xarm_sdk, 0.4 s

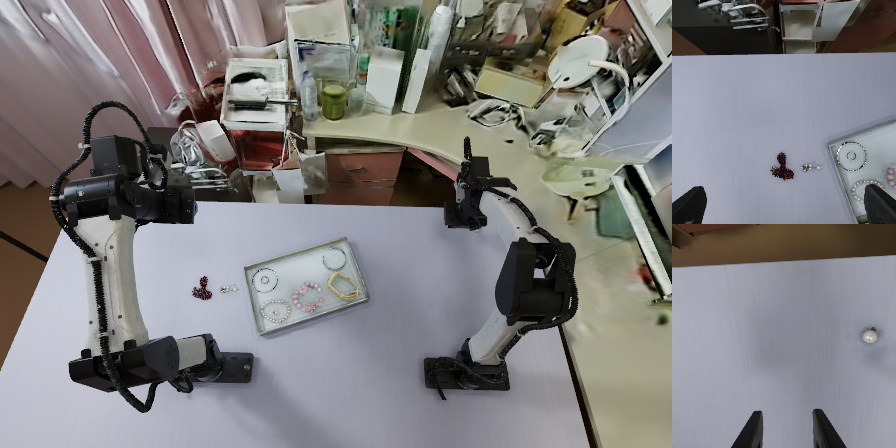R 380 -315 95, 22 -5 -97, -4 -100 4, 31. L 276 361 313, 47 2 -88, 1 -100 -2, 94. Camera -107 14 967, 48 0 -88, 3 -100 1
right.set_servo_cartesian([379.8, -315.1, 95.3, 177.8, -12.7, -2.1])
right.set_gripper_position(278)
left.set_servo_cartesian([275.9, 361.4, 313.0, -178.6, -27.8, -0.3])
left.set_gripper_position(849)

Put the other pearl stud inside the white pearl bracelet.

right.set_servo_cartesian([409.4, -403.7, 67.5, 180.0, -7.4, -9.9])
right.set_gripper_position(290)
left.set_servo_cartesian([275.8, 361.2, 313.3, -178.6, -27.8, -0.4])
left.set_gripper_position(850)
